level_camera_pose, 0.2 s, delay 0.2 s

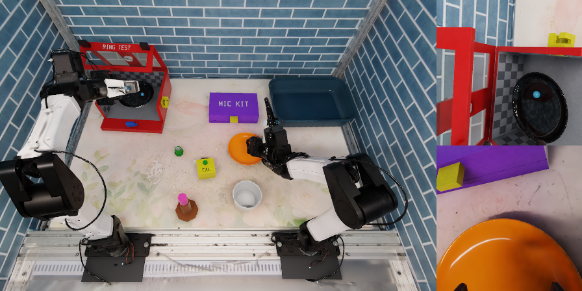R 151 783 479, -28 65 70, 93 38 2, 56. L -314 575 576, 35 58 73, 6 77 -64, 31. Camera 833, 1 86 51, 100 -1 0
R538696370472565570593538502056 L422644394535558573506577436031

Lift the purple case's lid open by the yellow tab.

R530690379483552584596526503057 L415657394527561574496578437030
